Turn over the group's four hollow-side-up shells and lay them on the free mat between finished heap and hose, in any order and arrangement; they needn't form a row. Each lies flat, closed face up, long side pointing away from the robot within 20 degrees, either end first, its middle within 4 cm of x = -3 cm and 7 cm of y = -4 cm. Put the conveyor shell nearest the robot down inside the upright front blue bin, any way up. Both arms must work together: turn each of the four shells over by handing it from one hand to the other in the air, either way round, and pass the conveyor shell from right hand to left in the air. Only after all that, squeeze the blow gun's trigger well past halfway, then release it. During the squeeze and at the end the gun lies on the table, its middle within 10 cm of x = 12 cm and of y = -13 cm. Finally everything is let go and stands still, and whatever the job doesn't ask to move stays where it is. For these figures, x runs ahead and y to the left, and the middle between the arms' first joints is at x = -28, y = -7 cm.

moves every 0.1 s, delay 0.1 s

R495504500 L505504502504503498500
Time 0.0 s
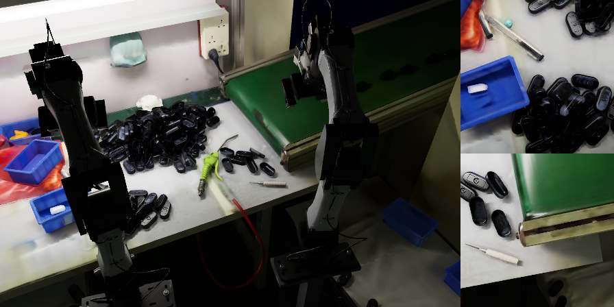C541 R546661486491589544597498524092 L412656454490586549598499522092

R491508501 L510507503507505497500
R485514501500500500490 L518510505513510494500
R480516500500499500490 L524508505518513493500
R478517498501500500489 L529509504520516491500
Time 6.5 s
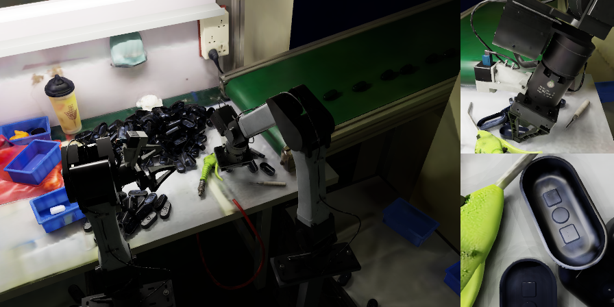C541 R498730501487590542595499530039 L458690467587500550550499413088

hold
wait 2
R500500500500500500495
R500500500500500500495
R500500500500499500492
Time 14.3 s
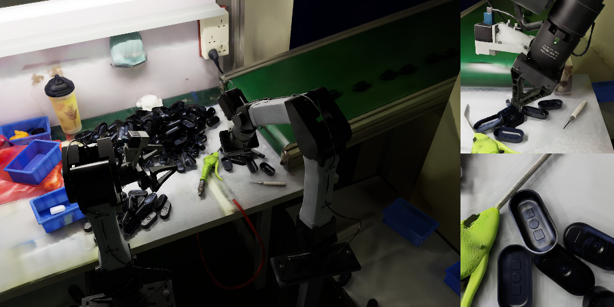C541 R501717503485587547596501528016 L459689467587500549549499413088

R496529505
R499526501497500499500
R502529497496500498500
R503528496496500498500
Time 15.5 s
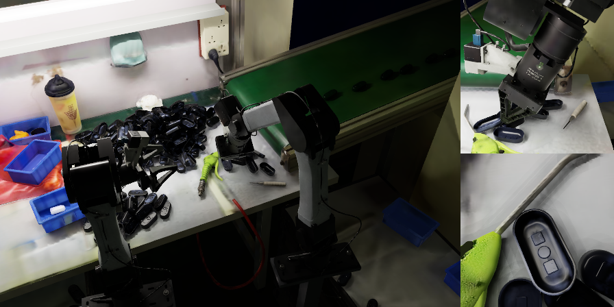C541 R498723506484586548596502528016 L459689467587500549549499413088

R507520492495500497500
R507520492495500497500
R507520492495500497500
R507520492495500497500
R507520492494500497500
R506519492495501498500
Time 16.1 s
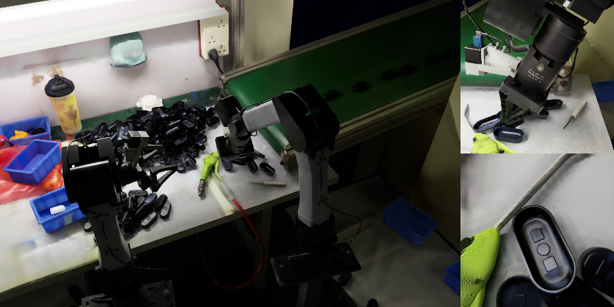C541 R498724506485587548596501529016 L459689467587500549549499413088

R505514494496501498500
R505511495497501499500
R504510496
R504509496
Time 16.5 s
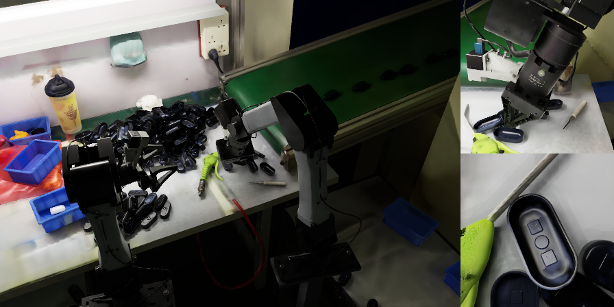C541 R499726505486588546596501529016 L459689467587500549549499413088

R504509495
R504509496
R504509496
R504509496
R504509496
R504509496
R504509496
R503506497
R501502499
hold
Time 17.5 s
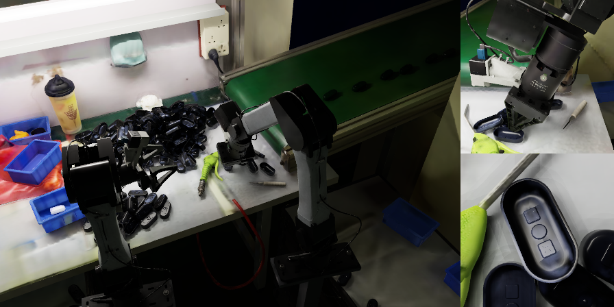C541 R499728504487589544596500529016 L459689467587500549549499413088

hold
R500503499
R501506499499500500500
R501506499
R500506500499500500500
R499505500
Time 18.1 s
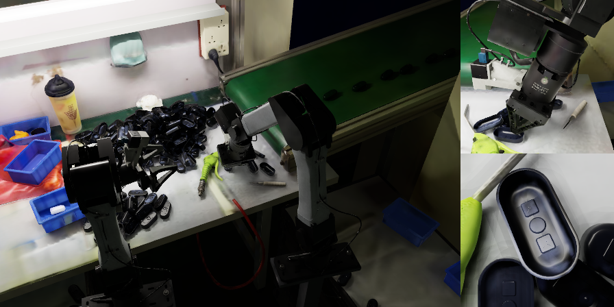C541 R500730503488590543596499529016 L459689467587500549549499413088

R499503500
R499503500
R500503500
R500503500
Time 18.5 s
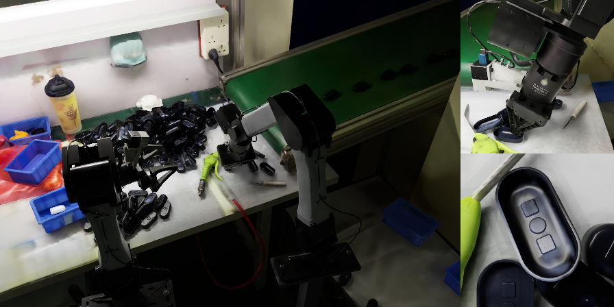C541 R500730503487589543596499529016 L459689467587500549549499413088

R500503500
R500502500
R500503500
R499503499
R499503499
R500502499
R500502500
R500502500
R500502500
R500504499499500500500
R500505499
R500505499498500500495
R500505499498500500495
R500504498498500500494
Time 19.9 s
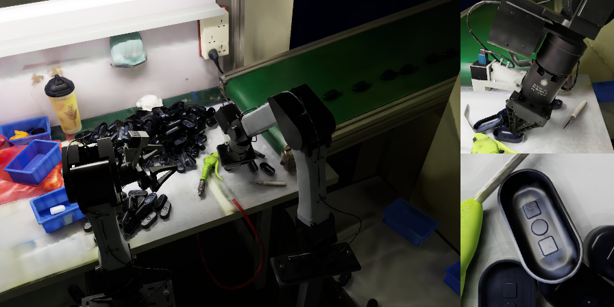C541 R499730503486589543596500529012 L459689467587500549549499413088

R500504498499501499495
R501504499499501499495
R503504499499501498495
R503505499
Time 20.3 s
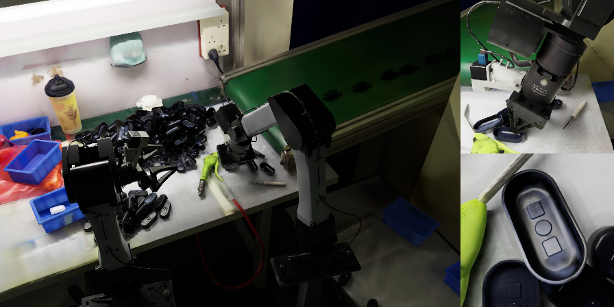C541 R499730503486589543596501529005 L459689467587500549549499413087

R502505499
R503505499
R503505499
R503505499499501498506
R503505499
R503505499
R503505499
R503505499
R503504499
R503504499
R503504500
R503504499
R503504500
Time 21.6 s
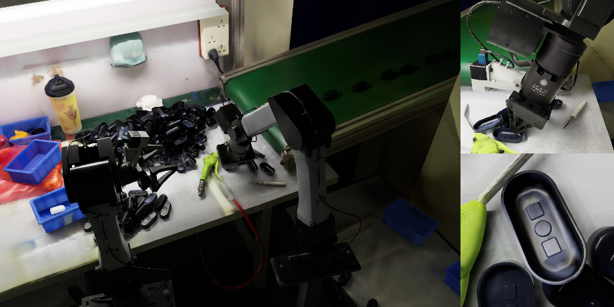C541 R499730503486589543596501529004 L459689467587500549549499413087

R503504500
R503504500
R503504500
R503504499
R503504499
R503504499
R503504499
R503504499
R502501497
R501497495
R499489492
R497481489
R495475491499501505500
R493469496500501512500 L501500500
R489462500501501521500 L502500501
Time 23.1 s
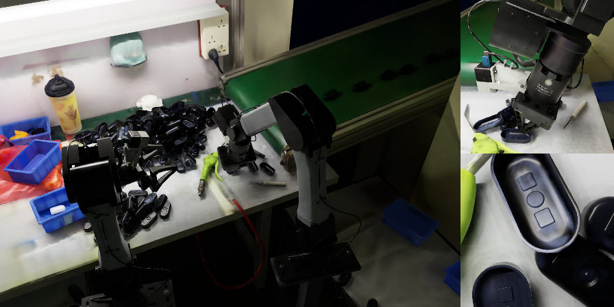C541 R501730499491592539596498527003 L459689467587500549549499413087

R487456500501502527500 L502500501
R487455497500502531500 L503500501
R483457493500501532500 L503500501
R480459488498500533500 L503500502
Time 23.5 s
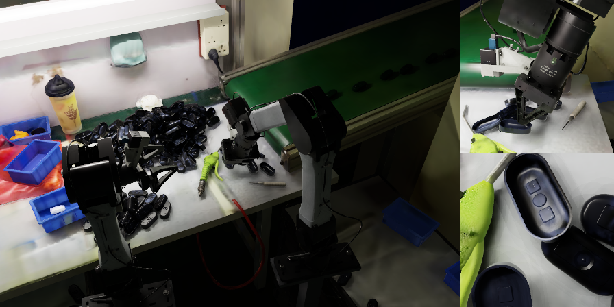C541 R500724499475589538596517523003 L459689467588500548548499412087

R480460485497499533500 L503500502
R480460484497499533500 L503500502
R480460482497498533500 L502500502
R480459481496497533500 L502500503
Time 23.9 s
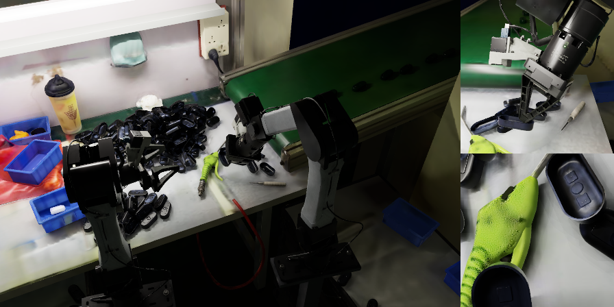C541 R497719495453581535588542520002 L460689467588500548548499412087

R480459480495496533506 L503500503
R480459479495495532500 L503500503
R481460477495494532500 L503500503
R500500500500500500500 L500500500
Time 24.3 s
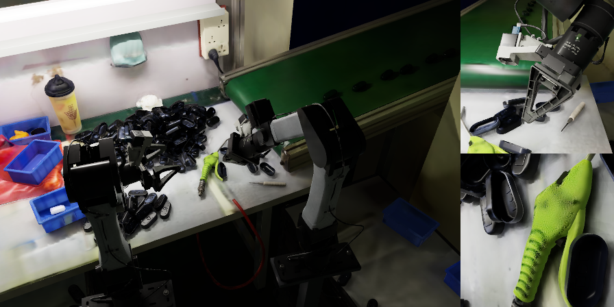C541 R492713490430565530571568516000 L461689467588500548548499412087

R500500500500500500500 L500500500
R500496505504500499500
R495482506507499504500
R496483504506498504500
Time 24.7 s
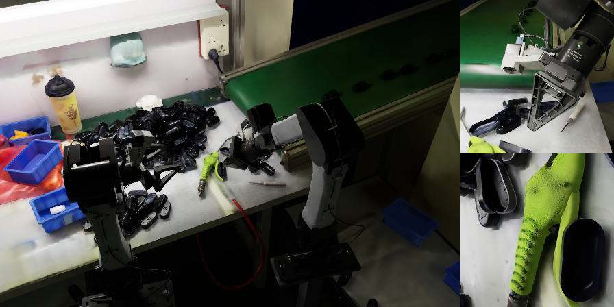C541 R493717489433569528574567511000 L461689467588500548548499412087

R496483504505498504500
R496483503505498504500
R495483503505498504500
R504485503503501503500
R519488502499506501500
R525490501497508500500
R518486502500506502500
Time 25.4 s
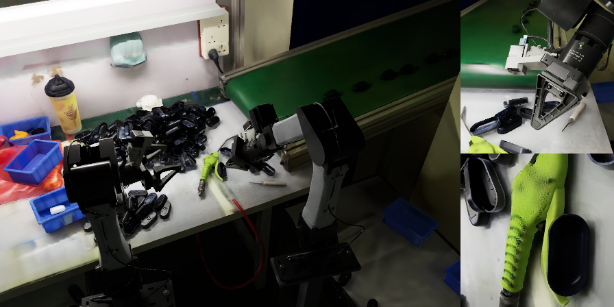C541 R498719488437572527576565504000 L461689467587500549549499413087

R506481504505502503500
R500480503505500504500
R499481502505500504500
R499481502505500504500
R499481502505500504500
R499481502505500504500
R499481502505500504500
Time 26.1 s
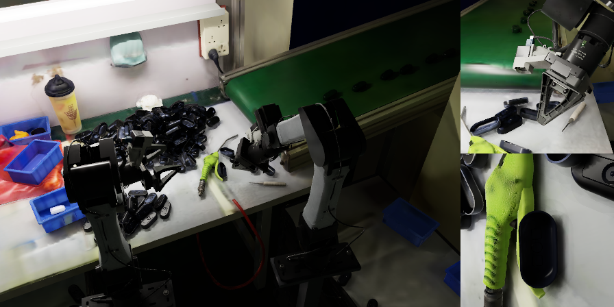C541 R500719489437573528576565502000 L461689467587500549549499413087

R499483502505499503500
R498490501503499502500
R498495500
R498496499
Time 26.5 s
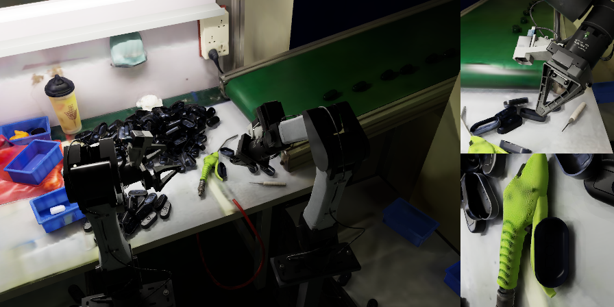C541 R500715490436570532575566504000 L461689467587500549549499413087

R498496499
R498496499
R498497499
R498497499
R498497499
R498497499
R498497499
R498497499
R498498499
R498498499
R498498499
R498498500
R498498500
R498498499
R498498500
R498498500
R498498500
R492501507501498501517
R485504514503498502517
R480509520503498502513
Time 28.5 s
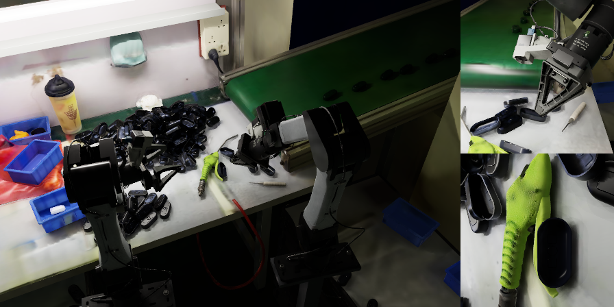C541 R500715490436569533574567505012 L461689467587500549549499413087

R479512520
R478510518501498500500
R482504516503498500500
R485504513503499500500
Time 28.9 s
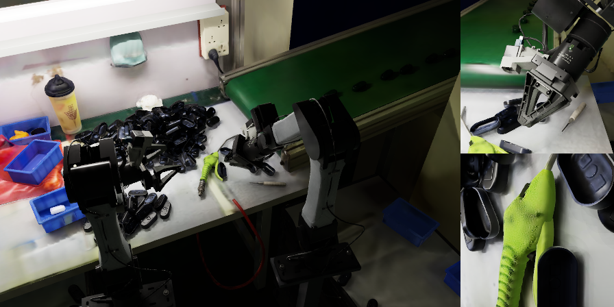C541 R496719495434568532573568506020 L461689467587500549549499413087

R486505511
R488505510
R492505507500500499500
R497504507
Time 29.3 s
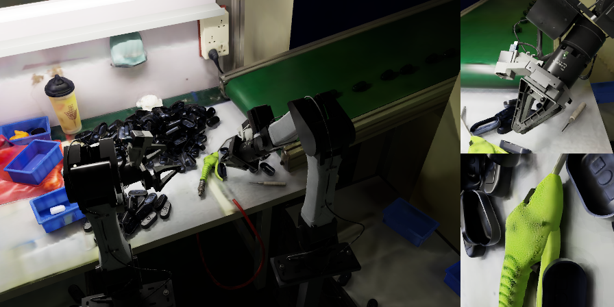C541 R493721495434568532573568507020 L461689467587500549549499413087

R499504506500501499500
R500506505499501499500
R502507504498501498500
R501507504
R500507504
R499505505
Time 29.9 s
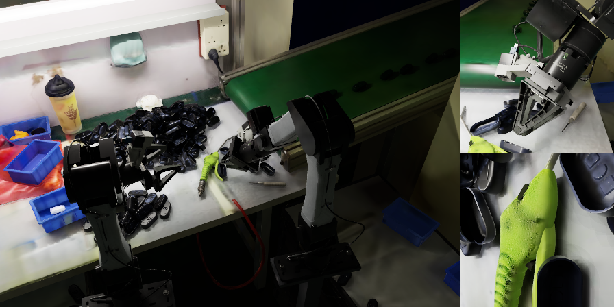C541 R494722495434569531573568506020 L461689467587500549549499413087

R499505505
R499504505
R499504505
R499504505
R499504505
R499504505
R499502505
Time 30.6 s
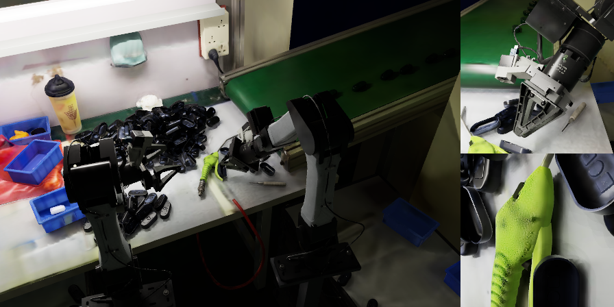C541 R494724495434569530574567505020 L461689467587500549549499413087

R499500505
R500499504
R500500502
hold
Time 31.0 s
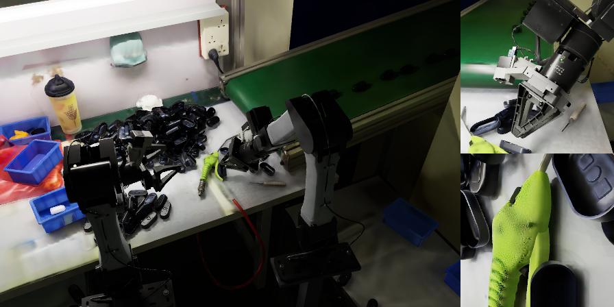C541 R494724496435570530574567505020 L461689467587500549549499413087

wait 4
R496503501
R493506501
R493506502
R492505500
R490504499
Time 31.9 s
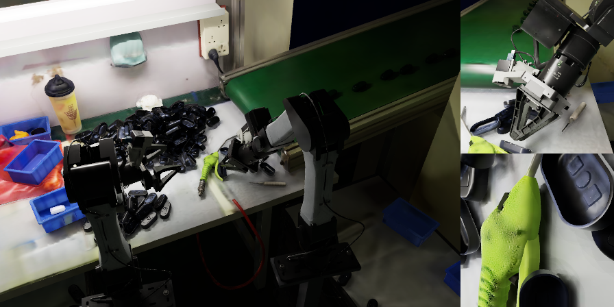C541 R493726497436570531575566504020 L461689467587500549549499413087

R491503499
R492503498
R493503499
R495502500
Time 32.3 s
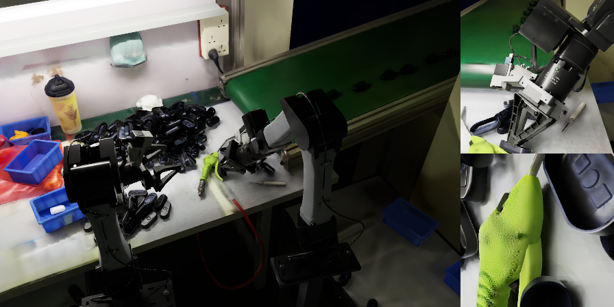C541 R492727497436570531575566505020 L461689467587500549549499413087

R497501501
R498499501
R497498501
R498498500
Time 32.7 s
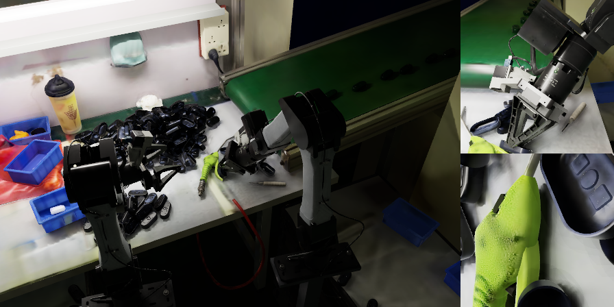C541 R491728497436570531575566504020 L461689467587500549549499413087

R498498500
R498498500
R498498500
R498498500
R498498500
R498498500
R498499499
R498499499
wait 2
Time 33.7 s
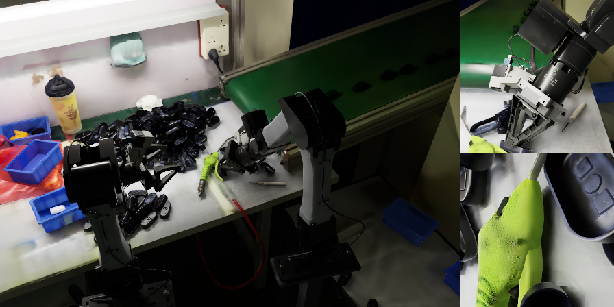C541 R491728497436570531575566505020 L461689467587500549549499413087

R499500499500500501495
R499500499500500501495
R499500498500500501492
R500501497499499500493
R500502496499499500495
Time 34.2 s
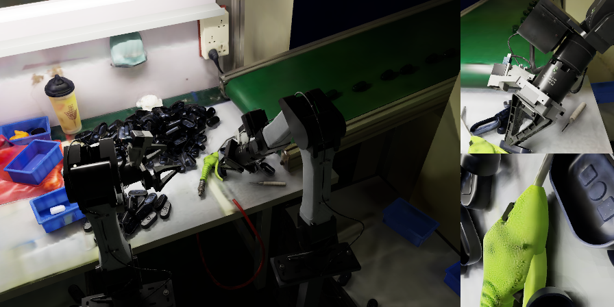C541 R491727498435569532574567505011 L461689467587500549549499413087

R500502496499499500495
R500503496499500500495
R502504496
R502504496
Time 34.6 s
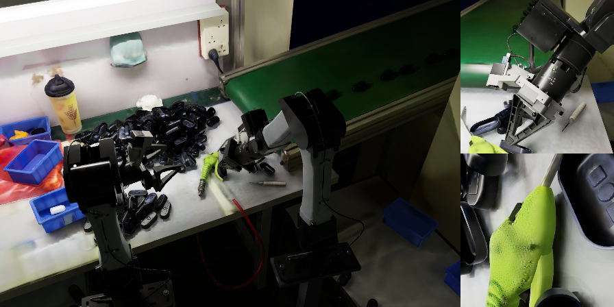C541 R490726498434568532573568506001 L461689467587500549549499413087

R502505496
R502504496
R502504496
R502504496
R502505496
R502505496
R502505496
R502504496
R502504496
R502504496
R502504495
R502504495
R502504495
R502504495
R502504495
R502504495
R501504495
R501504496
R501504496
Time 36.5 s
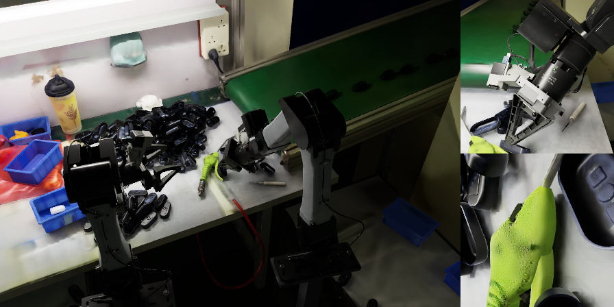C541 R490726498434568532573568506001 L461689467587500549549499413087

R501504496
R501494498501500500500
R500484499503500501500
R499473502506500503500
R497463507510500504500
R496455508512500505500
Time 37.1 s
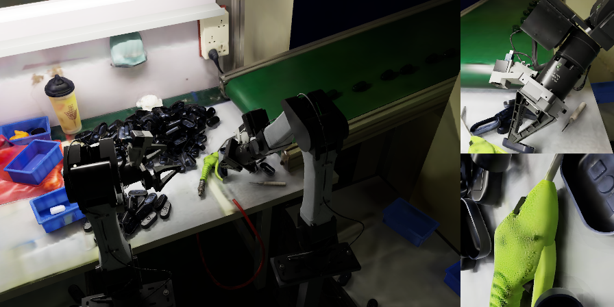C541 R491724497434567534573568507001 L461689467587500549549499413087

R497452508513500506500
R497455506508498509500
R498460504504497511500 L501500500
R497462499499495516500 L501500501
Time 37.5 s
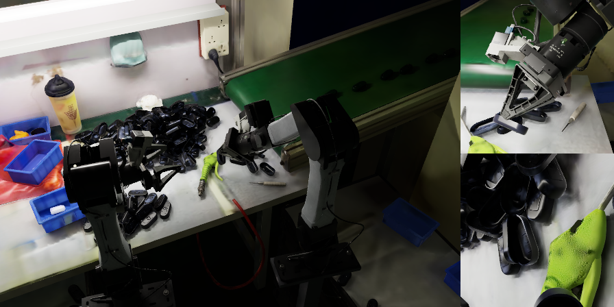C541 R489712498430559539568571515001 L461689467587500549549499413087

R495456497497493521500 L502500501
R492454490496491524500 L502500502
R489454483496490526500 L502500502
R488459476494488525500 L502500503
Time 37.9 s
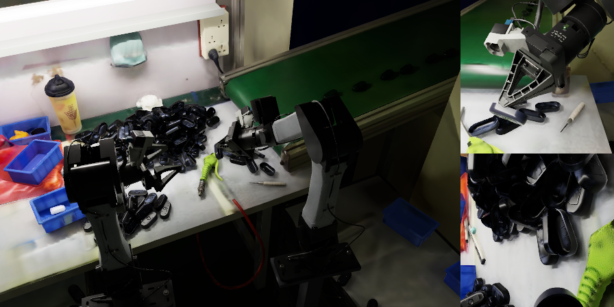C541 R488704496419548534555582515001 L462689467588500548548499412087

R490465471492487524500 L502500503
R491468470491486522500 L502500504
R492469468490485522500 L502500504
R491469467490484521500 L501500504
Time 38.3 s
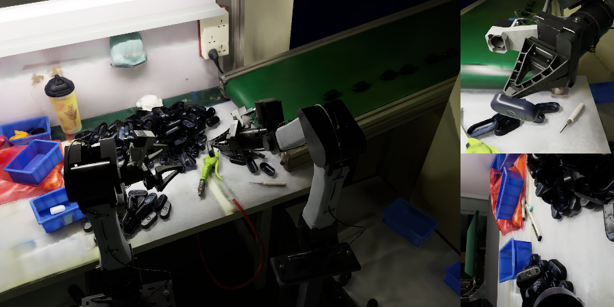C541 R483695488406527521530594515001 L463689467588500548548499412087

R491470464489483519500 L501500504
R492474464487482517500 L501500504
R491477465487482514500 L502500504
R492485471487484510500 L501501504
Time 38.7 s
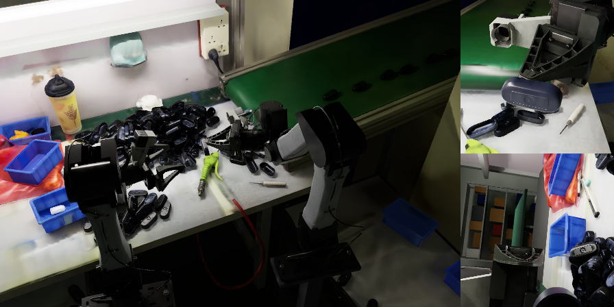C541 R480685479400507506508598515001 L463689467588500548548499412087

R494493476487486506500 L501501504
R495495481488488504500 L500501504499498500500
R496496486491491503500 L500501504
R497501492492493501500 L500500504
